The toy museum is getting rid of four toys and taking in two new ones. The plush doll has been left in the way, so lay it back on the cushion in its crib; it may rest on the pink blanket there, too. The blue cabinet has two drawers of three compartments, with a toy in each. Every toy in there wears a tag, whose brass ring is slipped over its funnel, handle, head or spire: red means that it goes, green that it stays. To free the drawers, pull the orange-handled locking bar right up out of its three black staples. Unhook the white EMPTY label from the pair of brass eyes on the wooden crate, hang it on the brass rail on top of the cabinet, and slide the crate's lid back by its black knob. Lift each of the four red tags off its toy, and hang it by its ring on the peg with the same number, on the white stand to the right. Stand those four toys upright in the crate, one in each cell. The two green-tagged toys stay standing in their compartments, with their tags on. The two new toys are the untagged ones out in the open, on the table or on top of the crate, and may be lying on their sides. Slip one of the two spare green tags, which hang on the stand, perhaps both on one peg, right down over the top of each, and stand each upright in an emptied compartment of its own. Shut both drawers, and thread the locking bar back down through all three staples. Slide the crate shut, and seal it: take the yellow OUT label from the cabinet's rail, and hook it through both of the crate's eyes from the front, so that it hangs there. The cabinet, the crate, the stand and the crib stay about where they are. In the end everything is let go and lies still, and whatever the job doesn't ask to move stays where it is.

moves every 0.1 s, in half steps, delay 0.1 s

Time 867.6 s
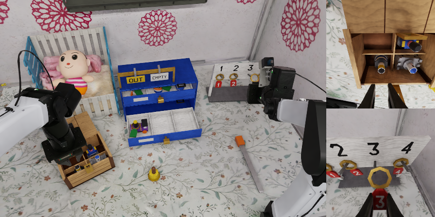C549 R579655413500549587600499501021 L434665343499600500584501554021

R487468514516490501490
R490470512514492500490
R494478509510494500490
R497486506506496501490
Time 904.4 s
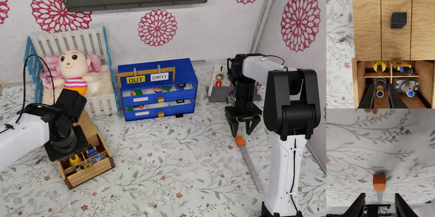C549 R564678377508594467598499519047 L430666352481594529585501553021

R497496504
R499498504
hold
hold
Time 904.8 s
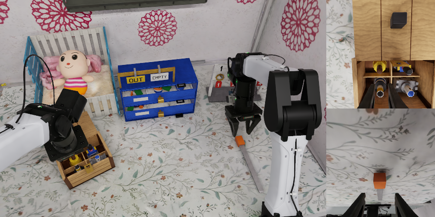C549 R564677377507595468598499519047 L430666352481594529585501553021

hold
R499514496502502500500
R499526492
R500530490504504501500
R500528498506504501500
R501524504508502501500
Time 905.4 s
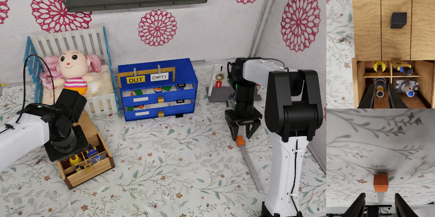C549 R564680374507594467598499519047 L430666352481594529585501553021

R501522508506502501500
R499518508
R499518506
R500522500
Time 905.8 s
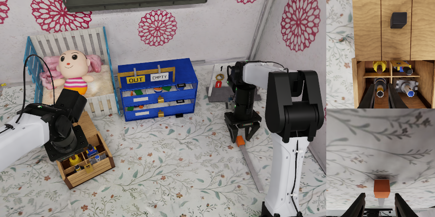C549 R564682374506595468598500519047 L430666352481594529585501553021

R503524496
R502518500
R501512506
R501506508
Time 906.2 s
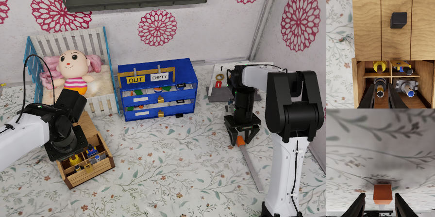C549 R564684373506594467598500519047 L430666352481594529585501553021

R501506506
R501506506
R501506504
R501504504
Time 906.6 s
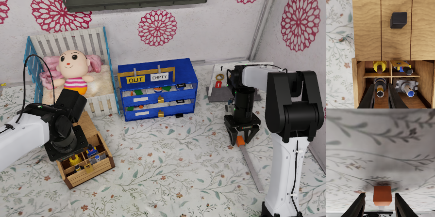C549 R564685373506595469598500518047 L430666352481594529585501553021

hold
hold
hold
hold
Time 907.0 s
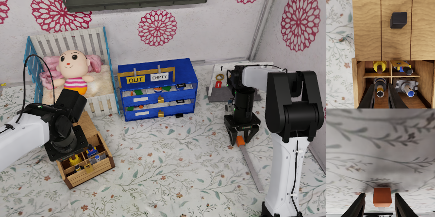C549 R564685374506595469598500518047 L430666352481594529585501553021

hold
R500502498498500500463
R500502500498500500463
R500502498498500500480
R500500500500500500489
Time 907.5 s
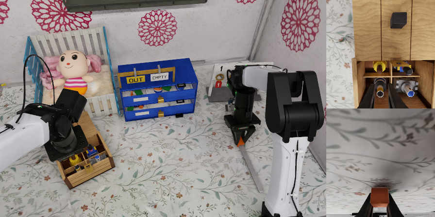C549 R564685374506595469598500518022 L430666352481594529585501553021

R500502498498500500489
R500500498498500500489
R487466502502500502490
R477430504503500505490
R460404519521500508490
R450386530537500509490
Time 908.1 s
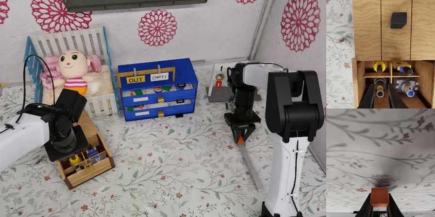C549 R563680376504596472599500517022 L430666352481594529585501553021

R436380531547498510490
R431382534551498511490
R436388539554500507490
R443392547556500506490
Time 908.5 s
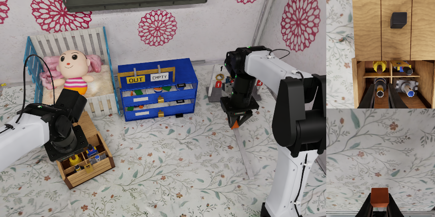C549 R555664379501600492598500518022 L430666352481594529585501553021

R442388553560502507490
R439382556564502507490
R437378556565504510490
R435374558567504510490
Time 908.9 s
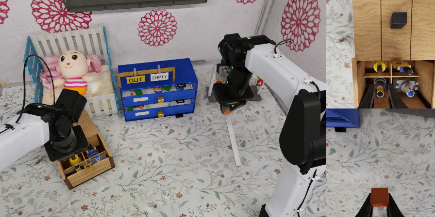C549 R546649383497599517598500519022 L430666352481594529585501553021

R437370560569504512490
R436366562571504513490
R436362562571506513490
R436356564573506515490
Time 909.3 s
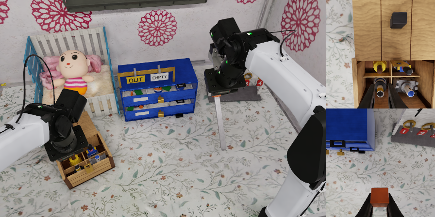C549 R537634388493591542598499519022 L430666352481594529585501553021

R436352562574506515490
R439348560574506517490
R439342558576506518490
R456368551562506515490
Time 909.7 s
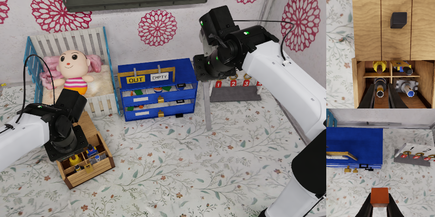C549 R527620393489577563598498519022 L430666352481594529585501553021

R457364547562506515490
R450366552563506513490
R435360558569504514490
R431354559570504517490
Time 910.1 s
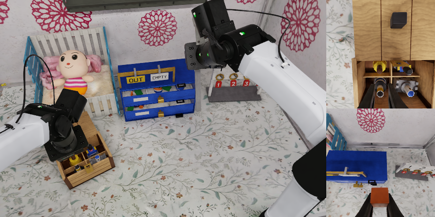C549 R521609397487561578598497518022 L430666352481594529585501553021

R437356560570506518490
R459398546554506516490
R479430529540506513490
R493458515528506511490
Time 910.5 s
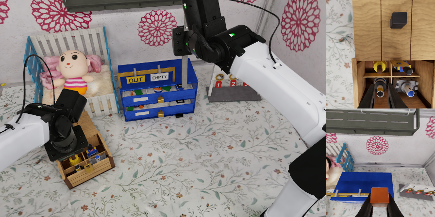C549 R513597403484542589598498518022 L430666352481594529585501553021

R497466508523504508490
R497460504521502508490
R498450502523502510490
R498452500523502510490
